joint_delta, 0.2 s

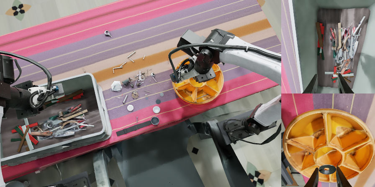R joints 31 97 74 -70 1 -58, 246 -241 105, -5 -4 -100, 100 0 -5, 28. L joints -10 96 97 -86 9 82, 307 310 217, 8 -16 -98, -100 4 -9, 33. Camera 56 60 908, 24 -9 -97, -34 -94 0

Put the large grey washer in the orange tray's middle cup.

R479478442558501453497 L500500500500500500499
